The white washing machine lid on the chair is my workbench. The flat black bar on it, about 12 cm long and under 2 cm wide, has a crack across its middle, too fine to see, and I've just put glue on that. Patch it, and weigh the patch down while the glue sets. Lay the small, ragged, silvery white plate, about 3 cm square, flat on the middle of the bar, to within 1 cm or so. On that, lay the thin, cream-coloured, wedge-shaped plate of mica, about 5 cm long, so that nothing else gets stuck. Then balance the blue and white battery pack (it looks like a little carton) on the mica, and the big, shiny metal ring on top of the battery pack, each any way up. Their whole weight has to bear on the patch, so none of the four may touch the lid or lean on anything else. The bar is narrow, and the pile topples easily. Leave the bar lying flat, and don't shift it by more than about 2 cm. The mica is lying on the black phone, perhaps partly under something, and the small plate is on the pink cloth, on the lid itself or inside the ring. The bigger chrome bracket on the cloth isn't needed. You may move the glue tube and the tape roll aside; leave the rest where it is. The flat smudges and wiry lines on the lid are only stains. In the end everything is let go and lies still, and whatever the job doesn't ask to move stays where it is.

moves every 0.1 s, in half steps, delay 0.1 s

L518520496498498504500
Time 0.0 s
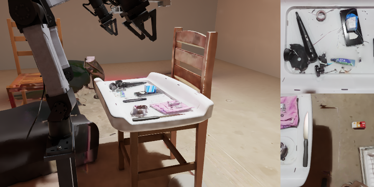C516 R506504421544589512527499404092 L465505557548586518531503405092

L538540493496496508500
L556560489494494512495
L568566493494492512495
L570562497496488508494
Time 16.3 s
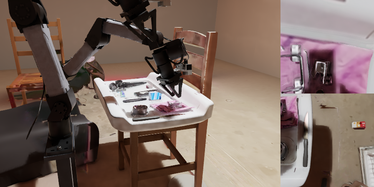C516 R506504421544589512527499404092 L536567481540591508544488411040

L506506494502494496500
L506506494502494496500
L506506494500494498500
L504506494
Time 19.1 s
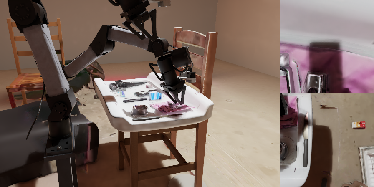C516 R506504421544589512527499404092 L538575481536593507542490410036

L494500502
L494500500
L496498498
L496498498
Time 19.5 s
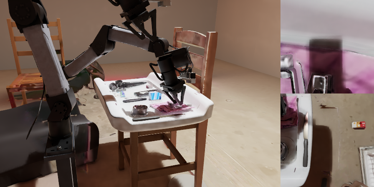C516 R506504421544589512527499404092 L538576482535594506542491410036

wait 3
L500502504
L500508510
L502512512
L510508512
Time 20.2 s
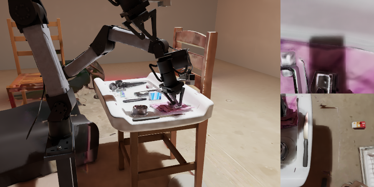C516 R506504421544589512527499404092 L536579482531595508542494409036

L520494508496498492500
L520494508496498492500
L520498508496498492500
L520504508498498490500
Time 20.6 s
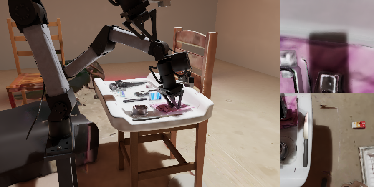C516 R506504421544589512527499404092 L536580483531595507541493409036

L518508508498498492500
L518504508498498492500
L518504508498498492500
L516504508498498492500
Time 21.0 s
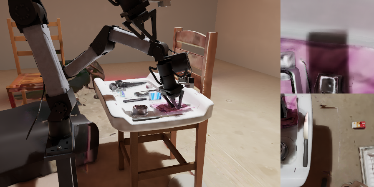C516 R506504421544589512527499404092 L536580483532595506541492409036

L516502508498498494500
L516502508500498494495
L516502508500498494495
L514502508500498494494
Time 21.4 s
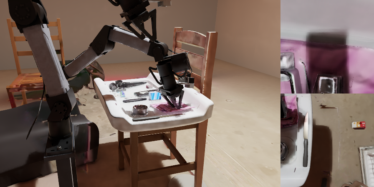C516 R506504421544589512527499404092 L537580483533594506541491409032

L510504508500498496494
L506504506500498498494
L502502506500498500494
L500502506502498500494
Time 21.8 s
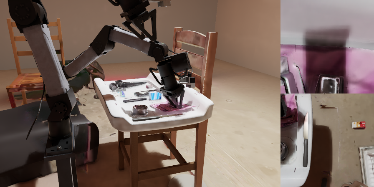C516 R506504421544589512527499404092 L538581483535594505541490409026

L500502506502498500495
L500502506502498500495
L500502508502498500507
L500502506
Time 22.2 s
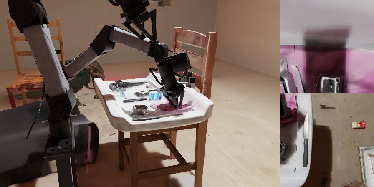C516 R506504421544589512527499404092 L538581483535593505541490409025

L500502506
L500502506
L498502506
L498500506
L500502506
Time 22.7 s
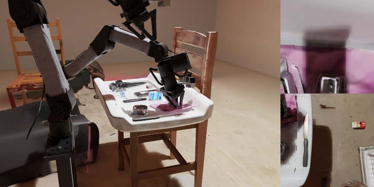C516 R506504421544589512527499404092 L538581483535593505541490409025

L500500506
L498502506
L498502506
L498500506
L500500506
L500500506
L498490504
L498480504
L496470504
L496460502
L498462502
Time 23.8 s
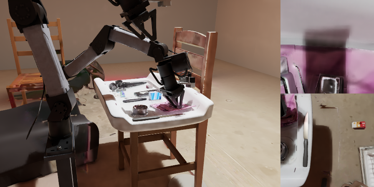C516 R506504421544589512527499404092 L538580483535593506541491409025

L500462498
L502464490
L504464482496502496500
L504464478494502496500
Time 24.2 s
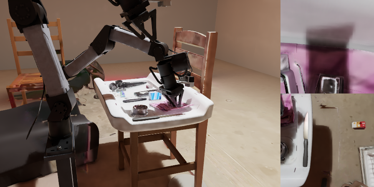C516 R506504421544589512527499404092 L537580486533594508543493410025

L506464478494504496500
L504470478494504496500
L502480480494504496500
L498488482
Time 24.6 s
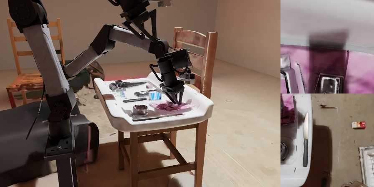C516 R506504421544589512527499404092 L538577486534594508543493410025

L498490482
L498490484
L498490486
L500490488
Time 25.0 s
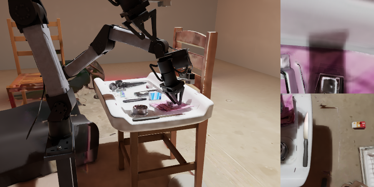C516 R506504421544589512527499404092 L538577486534594508543492410025

L500490490
L500490492
L500490494
L502490494
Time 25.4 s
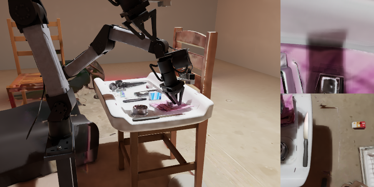C516 R506504421544589512527499404092 L538577485534594507542491410025

L500494496
hold
hold
hold
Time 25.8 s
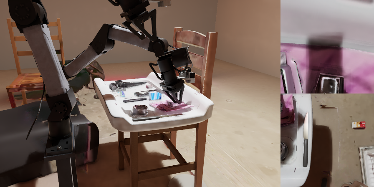C516 R506504421544589512527499404092 L538576484535594506542490410025

L500504500
L500504500
L500504500
L500504500
L500504500
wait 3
L502484502
L500466502
L500442502
L500420502
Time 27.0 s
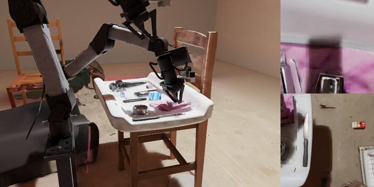C516 R506504421544589512527499404092 L538574484535593506542490410025

L494418504502498500500
L486432508502498502500
L446464529508500514500
L417466545512502522500
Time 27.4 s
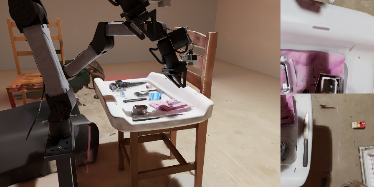C516 R506504421544589512527499404092 L541558483542591503541484410025

L403478555512502518500
L411484557510502508500
L419504557508504502500
L465508538504504496500
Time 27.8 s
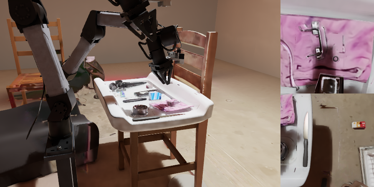C516 R506504421544589512527499404092 L523555489531595507541493409025

L478510536504504492500
L473512542506504492500
L449514555508504496500
L447500561508504494500
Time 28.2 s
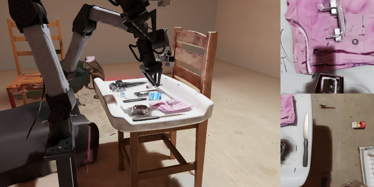C516 R506504421544589512527499404092 L514559493530595508539495408025

L449494563506502492500
L449498561508502492500
L447506561508502494500
L445512559510504496500
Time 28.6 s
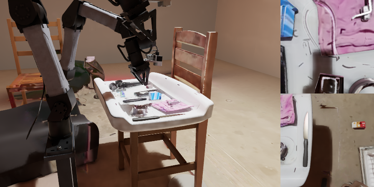C516 R506504421544589512527499404092 L502559501532595508538496407025

L447514561510504496500
L451526559512504496500
L457534557512504496500
L475530546510502498500
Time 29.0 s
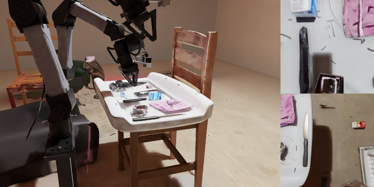C516 R506504421544589512527499404092 L490562508532594509536497407025

L492534536508502498500
L504534530506500496500
L504530528506500496500
L508528524506500496500
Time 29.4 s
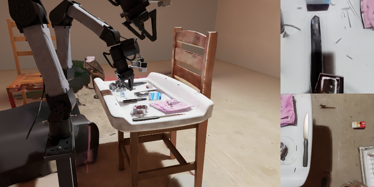C516 R506504421544589512527499404092 L485569511531594511534499406025

L516526520506500496500
L514528520506498496500
L512526522506498498500
L508528522506498502500
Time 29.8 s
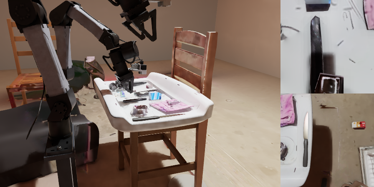C516 R506504421544589512527499404092 L486571511534593510534497406025

L508530522506498502500
L506534522508498504500
L504540522508498506500
L504540522508498506500
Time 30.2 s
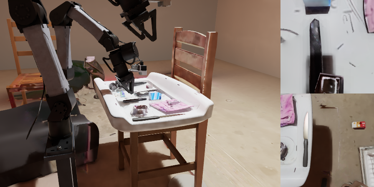C516 R506504421544589512527499404092 L487572511536593509534496406025

L504534524508498506500
L502528524508498506500
L502524522508498506500
L500524522508498508500
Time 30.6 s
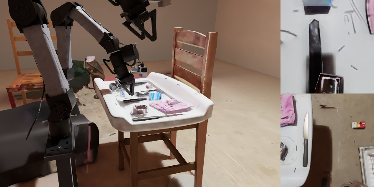C516 R506504421544589512527499404092 L488574512536593509534496406025

L498526522508498508500
L498526522508498508500
L500520518506498506500
L500508512
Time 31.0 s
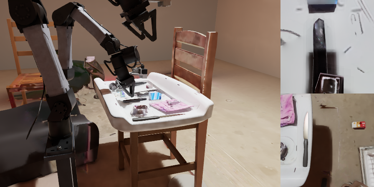C516 R506504421544589512527499404092 L487576513534593511535499406025

L502502506
hold
hold
hold
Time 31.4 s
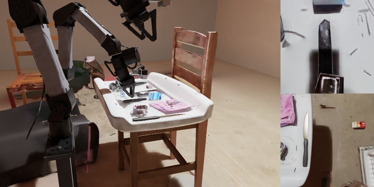C516 R506504421544589512527499404092 L487577514533593513535500406025

hold
L504506502
L508512504
L508512504
L508512504
L508510502
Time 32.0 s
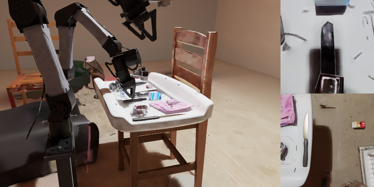C516 R506504421544589512527499404092 L488578515533594513535501406025

L506512502
L504514500
L500514500
L498512498
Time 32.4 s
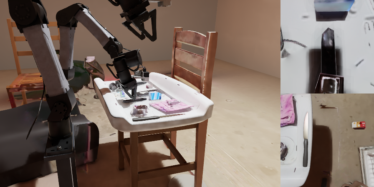C516 R506504421544589512527499404092 L489580516533593513535501406025

L496508498
L496506498
L496504498
L494504498
